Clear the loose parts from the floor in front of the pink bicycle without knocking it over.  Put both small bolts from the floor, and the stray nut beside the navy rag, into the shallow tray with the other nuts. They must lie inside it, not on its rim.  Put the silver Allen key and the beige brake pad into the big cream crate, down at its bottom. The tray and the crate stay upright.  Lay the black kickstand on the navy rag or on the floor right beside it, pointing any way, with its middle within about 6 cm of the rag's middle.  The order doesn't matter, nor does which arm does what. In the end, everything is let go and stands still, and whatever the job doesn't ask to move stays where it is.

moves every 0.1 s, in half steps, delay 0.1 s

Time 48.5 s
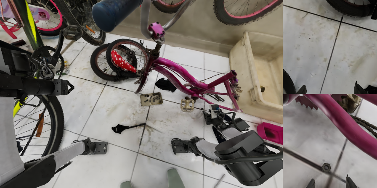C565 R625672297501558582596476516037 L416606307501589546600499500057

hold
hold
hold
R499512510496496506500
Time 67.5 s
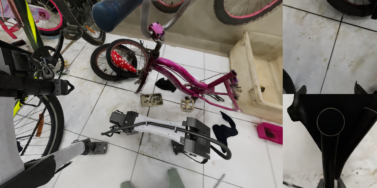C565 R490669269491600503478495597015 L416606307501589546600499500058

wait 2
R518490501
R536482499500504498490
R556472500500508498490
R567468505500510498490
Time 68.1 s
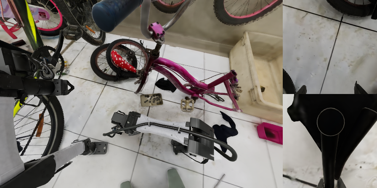C565 R494667267493600503478496598015 L416606307501589546600499500058

R577472509500512496490
R579478509500512496490
R579484507500512496490
R581488506502512496490
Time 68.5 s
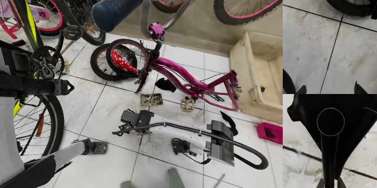C565 R507662268494600503484497599015 L416606307501589546600499500058

R581490506502512496490
R583492506500510496490
R583494508500510494490
R583496508500508494490
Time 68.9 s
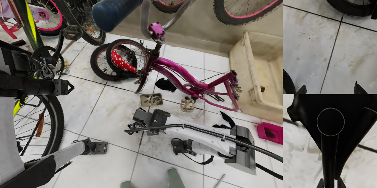C565 R522659267496600502491497600015 L416606307501589546600499500058

R581496506500506494490
R583498506500506494490
R582498504500504494490
R582498504500504494490
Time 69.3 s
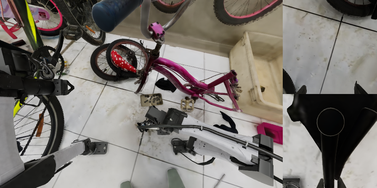C565 R536657267498600502498498600015 L416606307501589546600499500058

R582498504500504494490
R582500504500502494490
R582500504499502492490
R582500504499500492490
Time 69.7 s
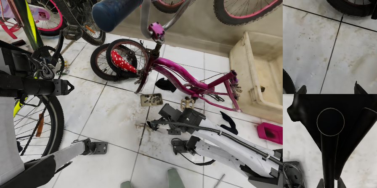C565 R550656267499600502505498600015 L416606307501589546600499500058

R584500504499500492490
R584500504499500492490
R586500502497498490490
R586500500497498490490
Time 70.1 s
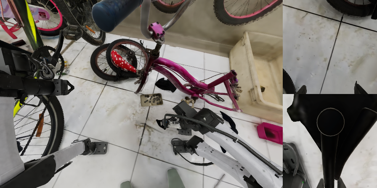C565 R564654267499600502513498599015 L416606307501589546600499500058

R586500498497496490490
R588498496495494490490
R588498492493494490490
R588500490493494490490
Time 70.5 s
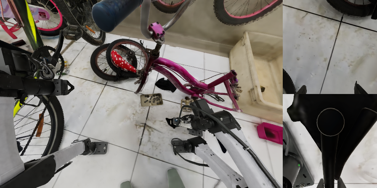C565 R579653266502600503522497598015 L416606307501589546600499500058

R587500484493494492490
R587500476491494493490
R584504470489496493490
R582506468490498495490
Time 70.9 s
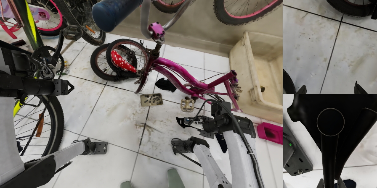C565 R593652264505600504532495595015 L416606307501589546600499500058

R582510470488504497490
R584514474488508497490
R585518482486514499490
R585518488486520501490
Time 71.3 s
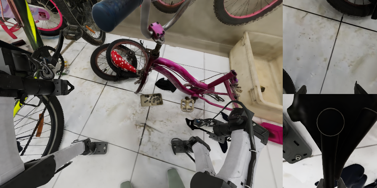C565 R606653259508600502544495590015 L416606307501589546600499500058

R586518492488522501490
R590514494492524501490
R596508495496524500490
R598506497498524500490
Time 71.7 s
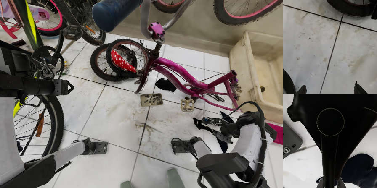C565 R619658258505600496558500582015 L416606307501589546600499500058

R598508497498522502490
R596510495500522502490
R598510495502522504490
R596512495504522504490
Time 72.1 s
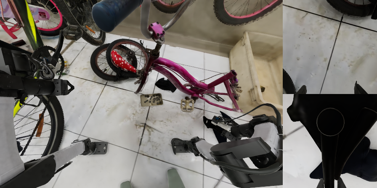C565 R633660256504600495570501571015 L416606307501589546600499500058

R596516497506522506490
R594520495506524506490
R568514499504518504490
R560518500506520504490
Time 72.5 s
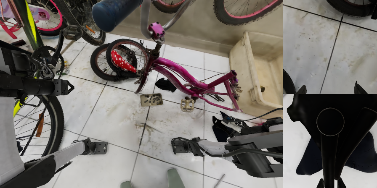C565 R646663255501600497578501562015 L416606307501589546600499500058

R556520500506522504490
R556524498506522506490
R540530501504516504490
R528532504504510502490
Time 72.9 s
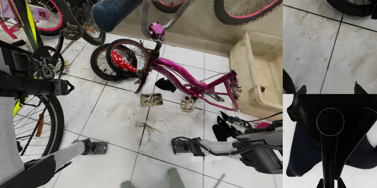C565 R652666254499600499584502554015 L416606307501589546600499500058

R518530503502506502490
R508532499500504506490
R504534498501502508490
R500538498501502508490
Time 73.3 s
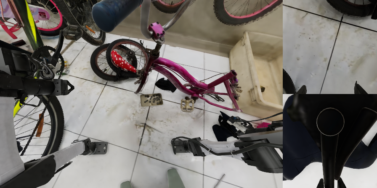C565 R656668255502600501585498552015 L416606307501589546600499500058

R496542496501502508490
R494544496499502510490
R494540496499502510490
R494532496499502510514
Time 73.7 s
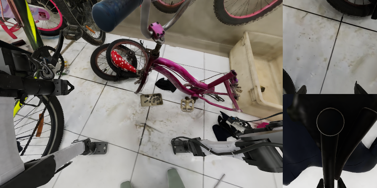C565 R656670255502600501586498552015 L416606307501589546600499500058

R494526496499502508512
R494524496499502508510
R494524494499502508500
R494524494499502508500
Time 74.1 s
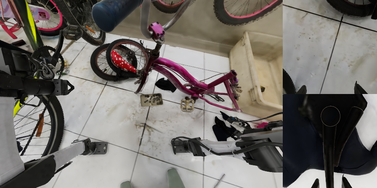C565 R656671255502600501586498552026 L416606307501589546600499500058

R494524494499502508500
R496518494498500506500
R498508498
hold
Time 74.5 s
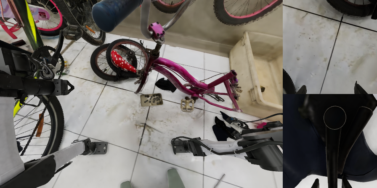C565 R655674255498600501586501551026 L416606307501589546600499500058

hold
hold
R500480500501500492500
R502460500503500484500
R500430498503500484506
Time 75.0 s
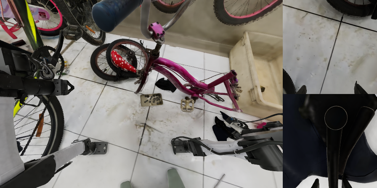C565 R655674255499600501586501551026 L416606307501589546600499500058

R500406498503500484506
R498398498501500492522
R506390502501500492519
R508392501502500494510
